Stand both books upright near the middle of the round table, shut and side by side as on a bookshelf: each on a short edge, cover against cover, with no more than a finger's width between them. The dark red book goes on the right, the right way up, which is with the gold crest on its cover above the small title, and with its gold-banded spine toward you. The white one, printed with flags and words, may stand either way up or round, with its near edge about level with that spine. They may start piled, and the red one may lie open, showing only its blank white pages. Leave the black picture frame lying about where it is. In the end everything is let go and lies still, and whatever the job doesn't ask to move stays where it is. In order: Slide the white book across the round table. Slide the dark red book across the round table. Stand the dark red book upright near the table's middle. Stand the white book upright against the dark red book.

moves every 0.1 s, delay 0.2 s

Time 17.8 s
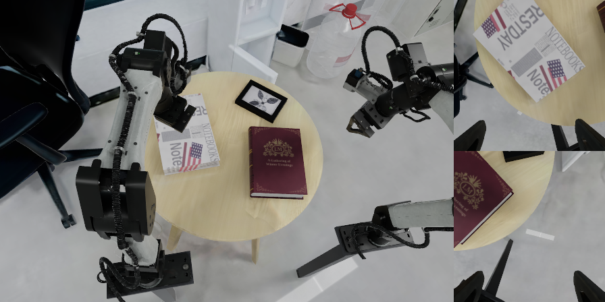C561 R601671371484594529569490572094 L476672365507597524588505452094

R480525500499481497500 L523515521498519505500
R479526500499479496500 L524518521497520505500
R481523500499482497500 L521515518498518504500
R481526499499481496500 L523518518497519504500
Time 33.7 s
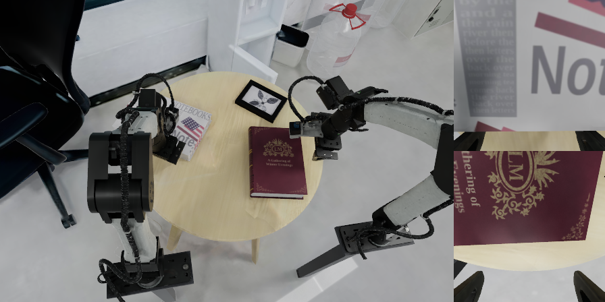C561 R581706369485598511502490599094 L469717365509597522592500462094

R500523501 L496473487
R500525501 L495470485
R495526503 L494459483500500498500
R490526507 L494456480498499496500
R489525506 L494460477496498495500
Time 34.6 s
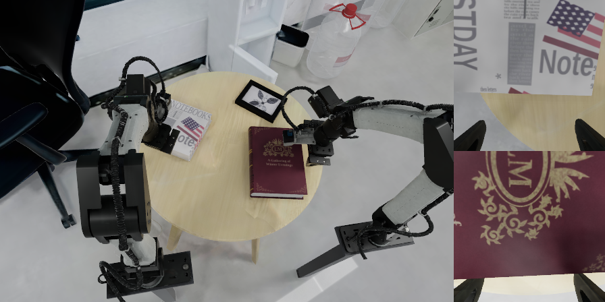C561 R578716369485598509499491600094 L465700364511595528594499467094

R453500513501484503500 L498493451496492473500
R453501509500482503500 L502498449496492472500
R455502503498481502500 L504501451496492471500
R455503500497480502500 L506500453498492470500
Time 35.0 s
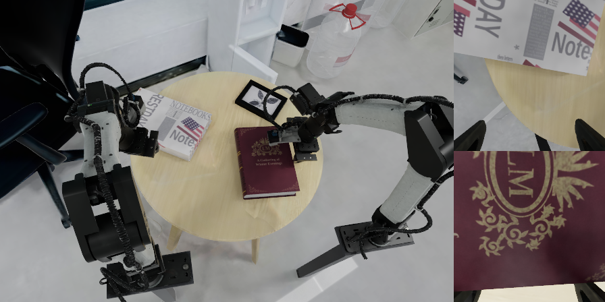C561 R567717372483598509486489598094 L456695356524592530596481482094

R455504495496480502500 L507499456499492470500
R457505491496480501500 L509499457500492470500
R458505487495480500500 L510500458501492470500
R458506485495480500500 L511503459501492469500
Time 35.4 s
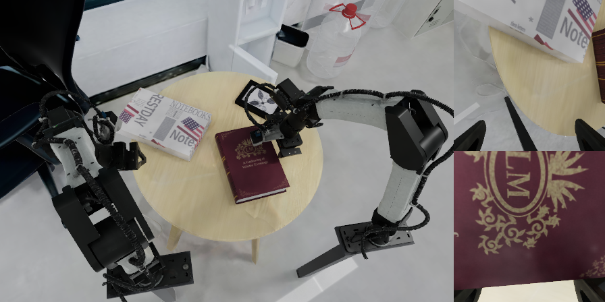C561 R552716375480598508468486594094 L449696345539586534592460497094

R459506482494480500500 L512505460500492467500
R461507480494480500500 L513505463501492467500
R463508477494480499500 L514503464502491467500
R463509475493479499500 L514502466503490467500
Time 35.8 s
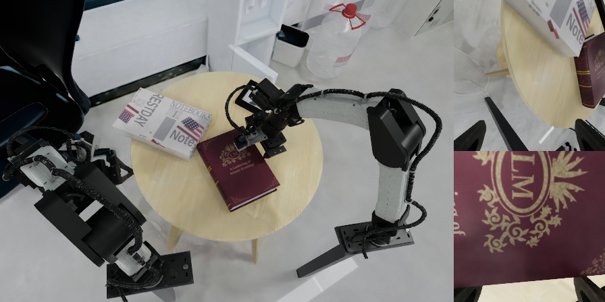C561 R539715373478597504451485586094 L443700335551576540581442508094

R463509472493479499500 L514502468504489467500
R464510470493479499500 L515502470504488467500
R466510468493479498500 L515503472505488467500
R468510467493479498500 L514504474505487468500
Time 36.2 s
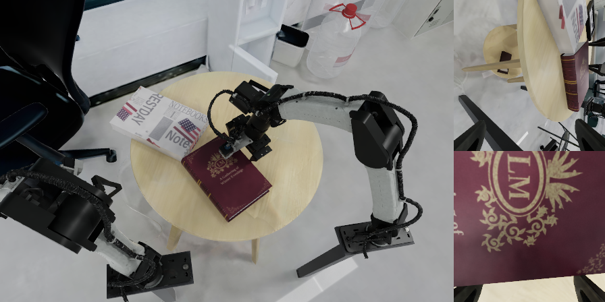C561 R526715368477597500436485575094 L439706325561564547564425518094

R473511467493480497500 L517510480505488470500
R478511467493482497500 L519514487505489473500
R485511471493485496500 L520511493505491477500
R487512472493486496500 L516501498505493483500
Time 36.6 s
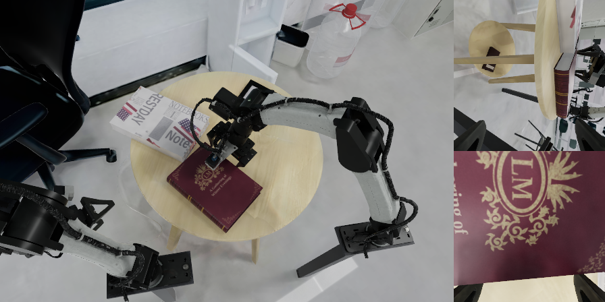C561 R514714361476597495422484561094 L437715317567549556543413524094

R488512473493487496500 L513490501505495488500
R491513475493489496500 L512484502504495490500
R493514476494490496500 L512483502504496490500
R496514478494491496500 L513483502504496490500
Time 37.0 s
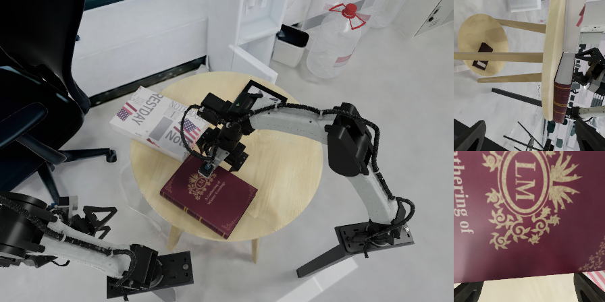C561 R508714356477597491416484551094 L439721315569542558535409525094

R496514480494491496500 L513482501504496490500
R497514482494492496500 L513483501503496489500
R498515482494493495500 L511484500501497490500
R499515482494494495500 L509486500500499491500
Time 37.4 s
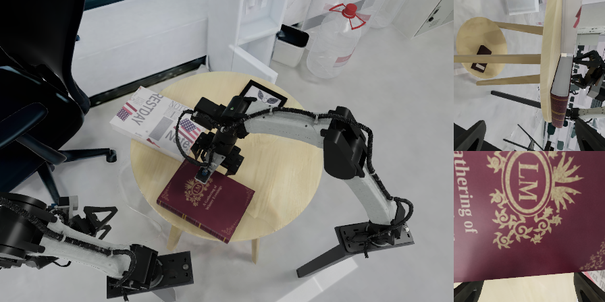C561 R505714352477597489412484545094 L440720315568540561534409523094

R499514482494494495500 L507489500500500493500
R499514482494494496500 L505492499499500495500
R500515484494495496500 L503495499499500496500
R502515486494496496500 L502498499
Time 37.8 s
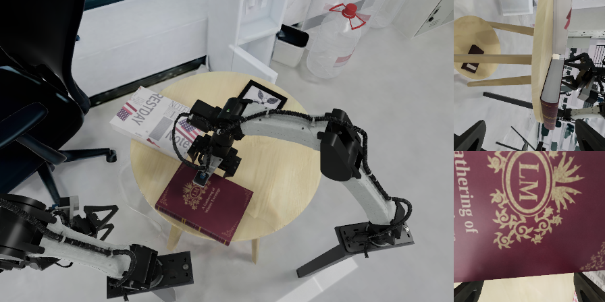C561 R503714350478597488410485542094 L441717316569536563528407522094

R503515488494496496500
R503515489494497496500
R503515489494497495500
R503515489494497495500
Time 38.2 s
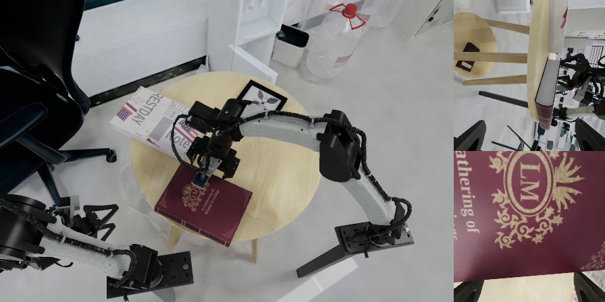C561 R503714349478597488410485540094 L442716316570534563525406523094

R504513490495498496500
R504508492496498497500
R502502496
R502501498
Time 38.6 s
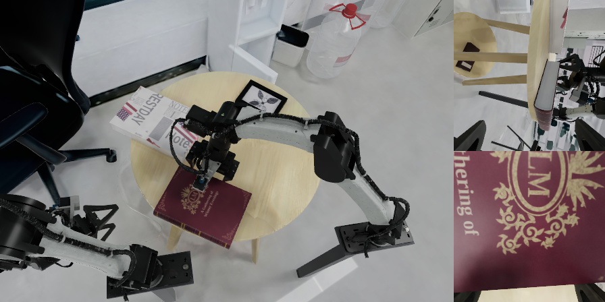C561 R503717347481597484408489539094 L442716316570534563525406523094

hold
hold
hold
hold
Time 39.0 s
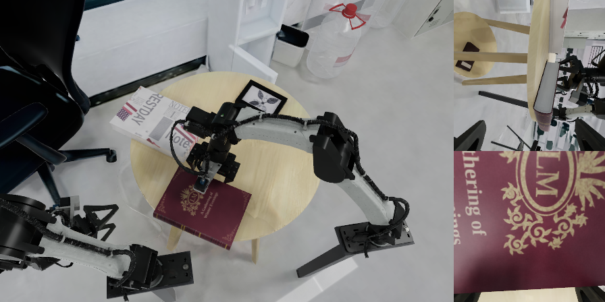C561 R504717346482597481408491538094 L442716316570534563525406523094

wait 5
R503485510
R506470518
R508457515501504500500
R512452508500508499500
R520465496498516497500
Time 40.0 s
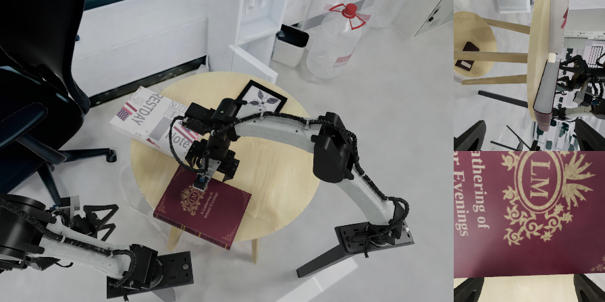C561 R503712347481597482408489536094 L442716316570534563524406523094

R522469488498523498500
R522470486499529500500
R513468486502531504500
R505471487504532506500
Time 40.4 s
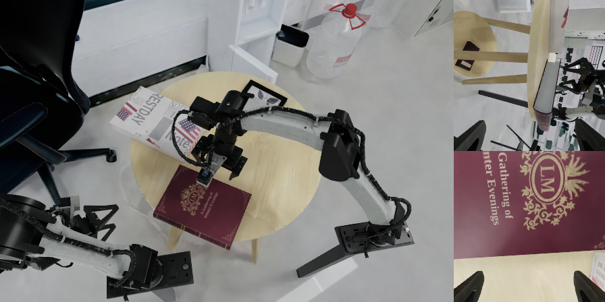C561 R509707345487597479412498547094 L442716315570534562525406523094

R503476489505532506500
R504481492505533506500
R506483494506534506500
R506482494506535506500
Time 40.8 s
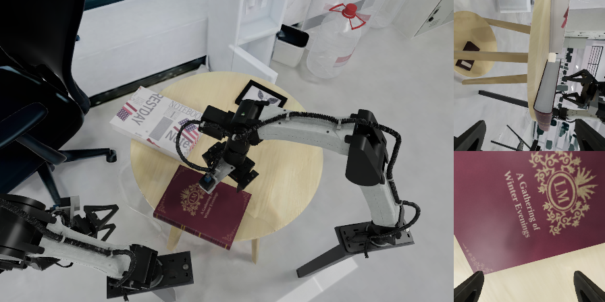C561 R515703336485597481426501568094 L442716315570534562525406523094

R504482494506535507500
R504482493506535507500
R505484493506535507500
R505485494506535507500
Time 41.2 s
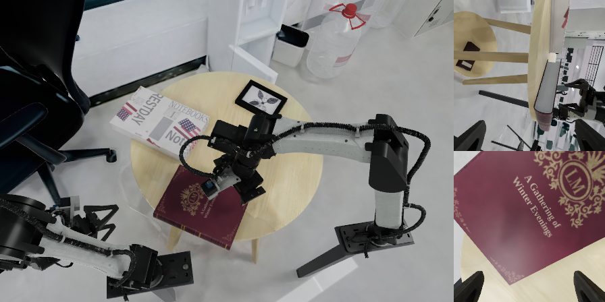C561 R520703329484598486447503585094 L442717315570534562525406523094

R505486494505536507500
R506487494505536507500
R506488494505536507500
R506490494505536507500
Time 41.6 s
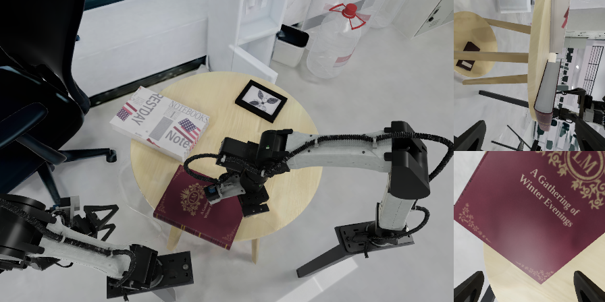C561 R524703322484598492472503596094 L442717315570534562525406523094

R506490494506536508500
R506492494506535508500
R505493496506533508500
R500491501505528509500
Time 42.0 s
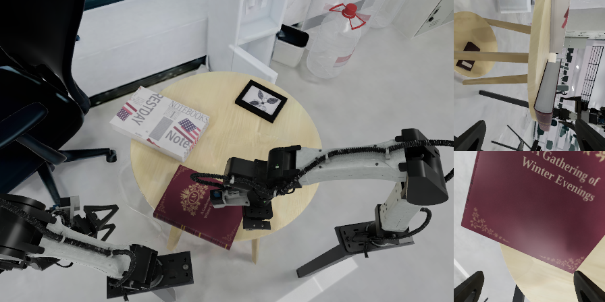C561 R529704314486599497500503600094 L442717315570534562525406523094

R498493505505524509500
R497494507506521510500
R497495507506518510500
R496494506506515510500
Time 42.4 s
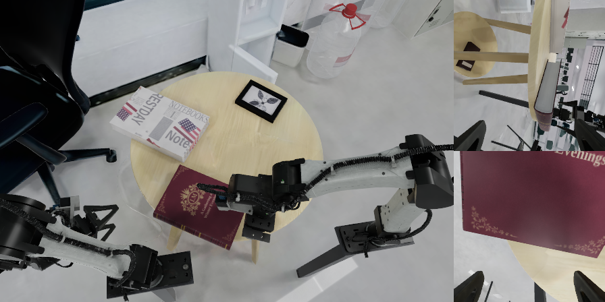C561 R532706310488599501520502598094 L442717315570534562525406523094

R494492507506514510500
R494492508506513510500
R495493507506513510500
R495492509506511510500
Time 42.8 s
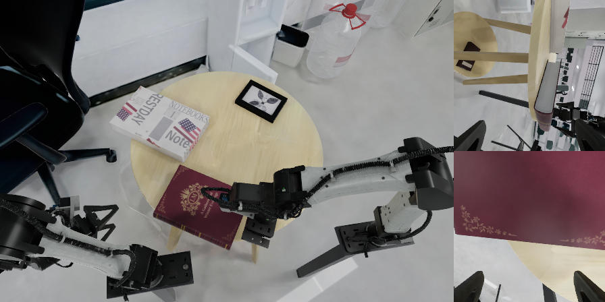C561 R533709308489599503530501595094 L442717315570534562525406523094

R493489510506509510500
R491486511506507510500
R491486512506506510500
R491486511506506510500
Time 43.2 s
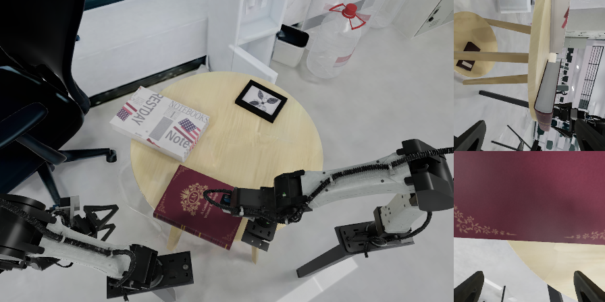C561 R534710307489599504535500594094 L442717315570534562525406523094

R491486511505505510500
R492487510505505508500
R495492507503503506500
R498498505502502502500
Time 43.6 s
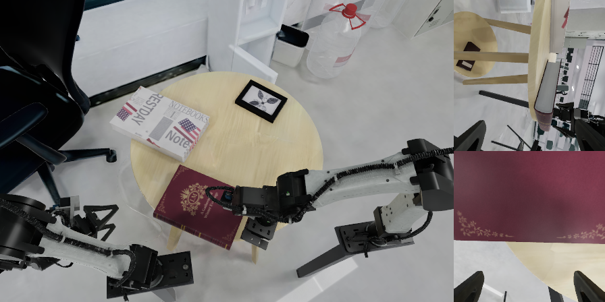C561 R533708309485599507538500593094 L442717315570534562525406523094

R500501503
hold
hold
hold
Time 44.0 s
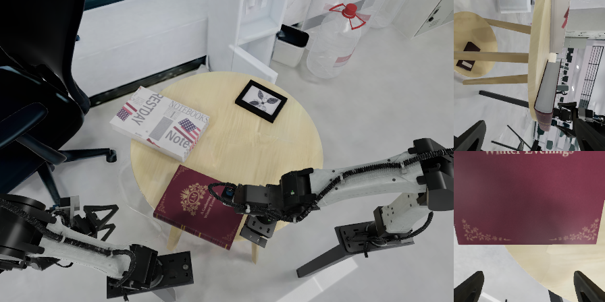C561 R532707310481598510540498592094 L442717315570534562525406523094

R500514500
R499527499
R494535500
R487538502
R479529507500498499500
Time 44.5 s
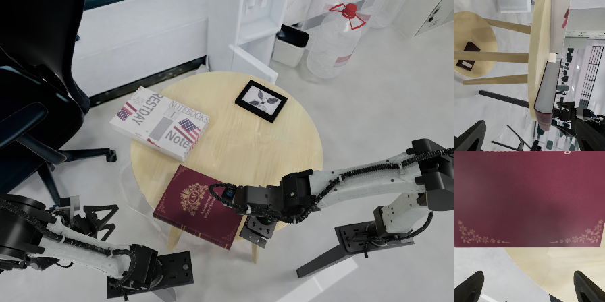C561 R532709310480598510540499592094 L442717315570534562525406523094

R475518512500495500500
R467506517500491501500
R459499519499488502500
R457500518499485501500
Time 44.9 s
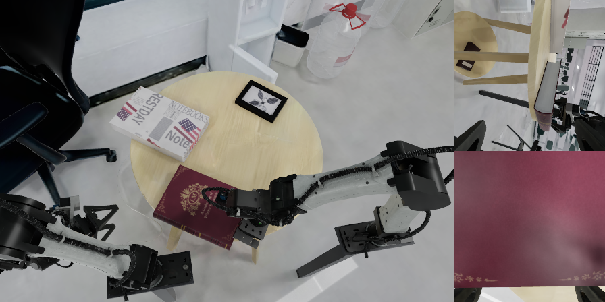C561 R529717313482598510539497592094 L442717315570534562525406523094

R462503516498483499500
R477506507498486497500
R483508507497485496500
R487508507497485495500
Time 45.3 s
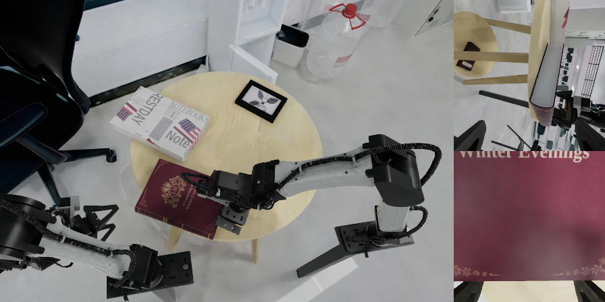C561 R515715321477597511532497595094 L442717315570534562525406523094

R486509508497486495500
R487509507497487496500
R490509504496487496500
R491509502496488496500
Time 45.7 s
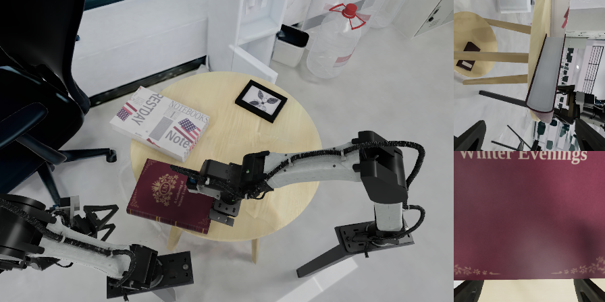C561 R510715325477597509523496597094 L442717315570534562525406523094

R492510501496489497500
R492510500496490497500
R493510499496491497500
R491510500496491497500
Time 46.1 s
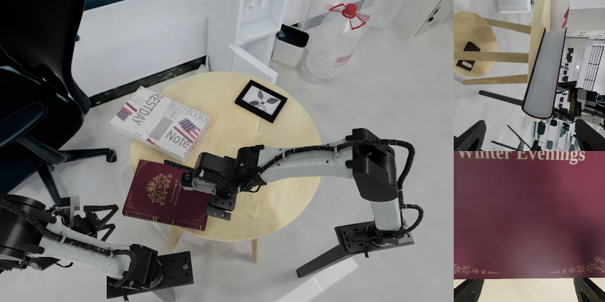C561 R508715328477597508516496599094 L442717315570534562525406523094

R491510500496491497500
R494510499496492497500
R497510497496494497500
R499511495496495497500
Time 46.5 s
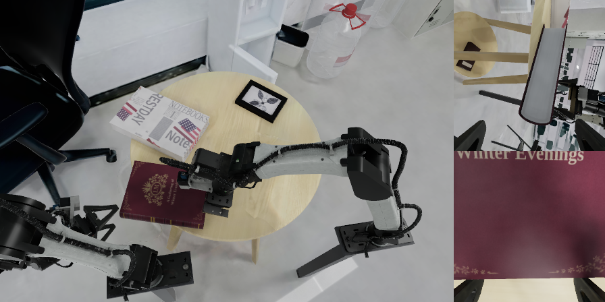C561 R505715330477597507512495599094 L442717315570534562525406523094

R499510495496495497500
R499510495495496497500
R499511495495496497500
R499510495496496497500
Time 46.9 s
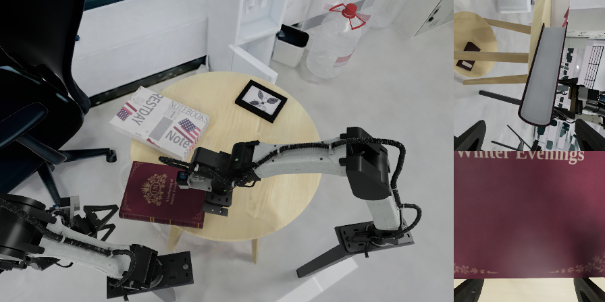C561 R505715330477597507510496599094 L442717315570534562525406523094

R500507495497497498500
R500502496
R500499498
hold
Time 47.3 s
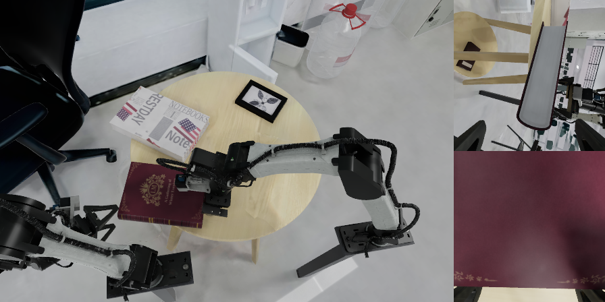C561 R505717329479598503507499600094 L442717315570534562525406523094

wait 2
R507486500 L508500509500501500500
R515473501 L516501518500502500500
R515472501 L516501518
R517458504501502502500 L517500522501501501500
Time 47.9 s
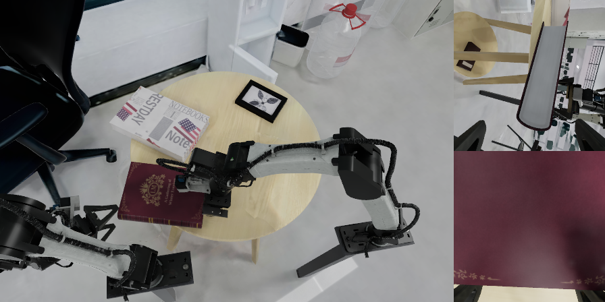C561 R505717328480598502506500600094 L443717316571534562525406523094

R519450507501504503500 L513500524501500502500
R520453508501505502500 L512499524501500503500
R526456512502507502500 L513499523502498503500
R532460516502510502500 L513498522502496503500
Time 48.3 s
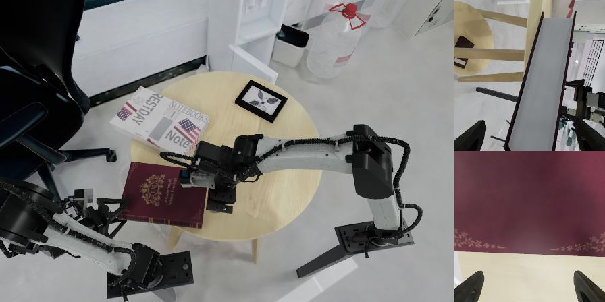C561 R508709329479598502507500600094 L450718321575533557524406523094

R538462520502513502500 L515499522502496502500
R533472515502511501500 L508498519502496503500
R534476516502512501500 L501498514503496503460
R537479517502513500500 L496497509503496503460
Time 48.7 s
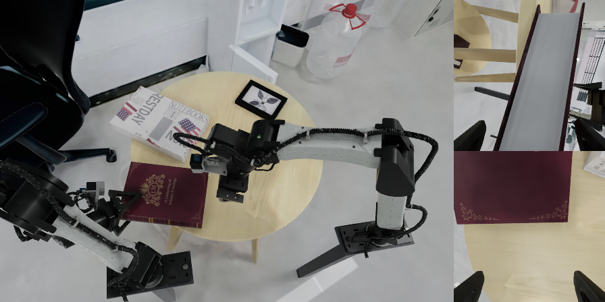C561 R514698334476597504514499599094 L456719326576534556525406523094

R543476520502515501500 L497497507503497502460
R533478517503513502500 L497500505502498504460
R534477517503513502500 L496504503501499506460
R536479517503514501500 L496509502500501508460
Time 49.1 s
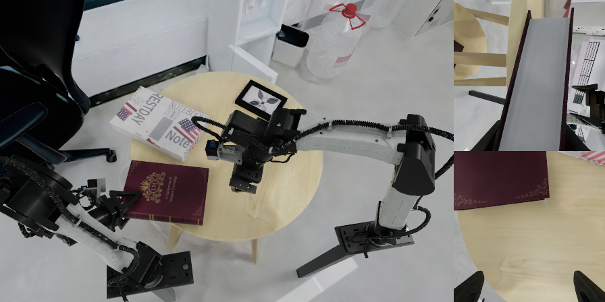C561 R523693339476597506523500597094 L456716328574530560520405522055

R543478521503515501500 L496511501500502508460
R535481518503513500500 L496512500500503508460
R536481517504513501500 L496512500500503508460
R538482517504514500500 L496512500500503508490
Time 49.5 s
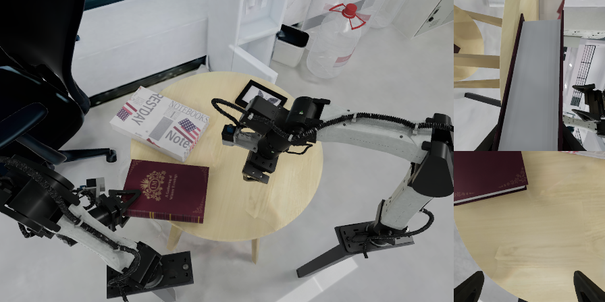C561 R531687344474596509533500595094 L456715329573529561519404522051

R545480519504516500500 L496512500500503508490
R537483517504513500500 L496512500500503508490
R537484516504513500500 L496512500500503508490
R539485516503514500500 L496512500500503508490
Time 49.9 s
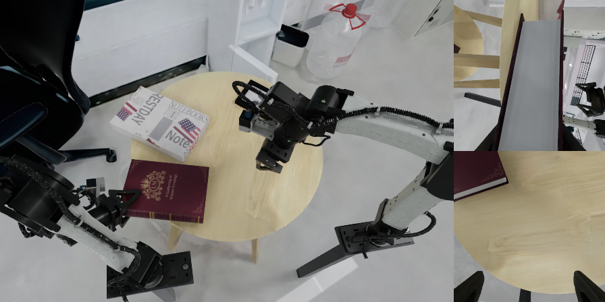C561 R540681349474596512542500591094 L456715329573529561519404522051

R545484519503516500500 L496512500500503508490
R537486515503513500500 L496512500500503508490
R537485513503513500500 L497505500500503508490
R539486513503513500500 L497498501500503508490
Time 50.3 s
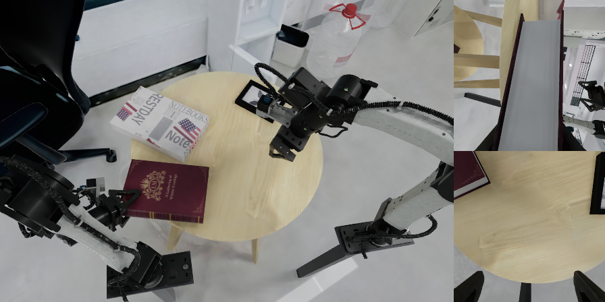C561 R549676355473595517552500585094 L456715329573529561519404523051

R544483517503515500500 L498491502500503508490
R536486512503512500500 L498495501500503508460
R535485510503511500500 L500492500500504508460
R536484512503511501500 L501488499501503507460
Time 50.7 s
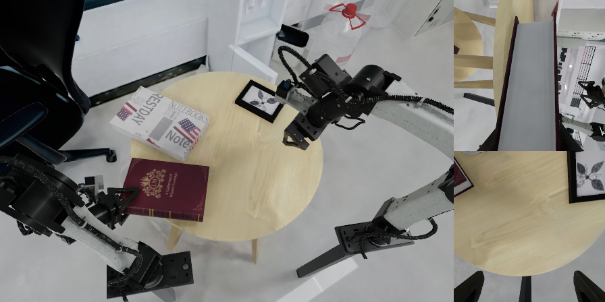C561 R558672361475594521562499578094 L456712330573530562519405523048

R541479517503513502500 L502483499501504507460
R544474520504514502500 L503480499501503505490
R541472518505513503500 L504479499500503504490
R538472516505512503500 L504478500500503503460
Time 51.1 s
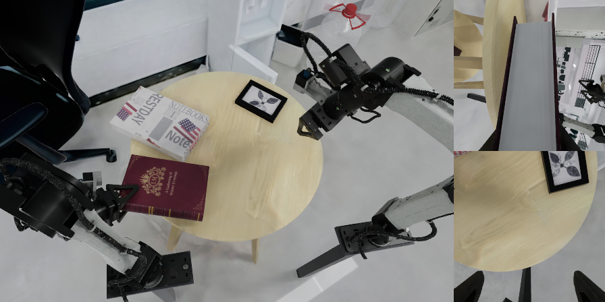C561 R569669367478595524572499569094 L456708330572532561523405523045

R539473515505511503500 L504476500500503502460
R538472515504511503500 L503475501500503502460
R536474513504510503500 L503475501500502501460
R525480507503507503500 L504477501
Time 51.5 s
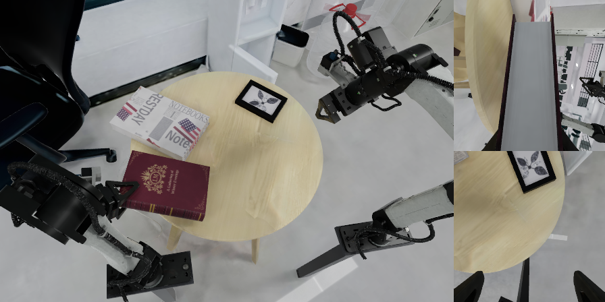C561 R582663374480594529582499557094 L456702330572534561526406522042

R520485504502505502500 L505481501499500496490
R517487504502505502500 L505485501498500495490
R517487506502505501500 L505486501499500495490
R515489506502505501500 L504487502499500495490
